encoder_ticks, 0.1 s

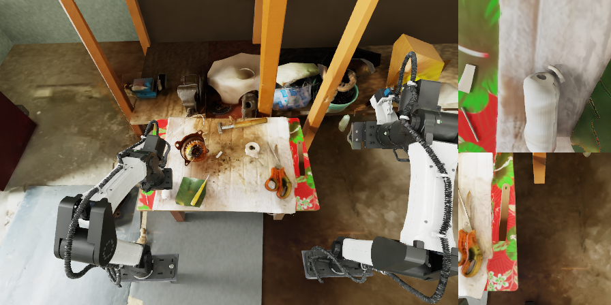R joints -13 76 98 -83 -6 -10, 277 -355 322, 50 0 -87, -2 -100 -1, 94. L joints -10 85 52 -50 -2 -14, 262 269 69, 13 2 -99, 6 -100 -1, 50. Camera -114 24 916, 51 0 -86, -2 -100 -2
1895,2917,3167,1106,1974,1930,94,1931,3013,2642,1476,2023,1894,50

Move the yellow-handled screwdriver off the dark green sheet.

1895,2917,3167,1106,1974,1930,94,1924,3019,2647,1473,2023,1893,50
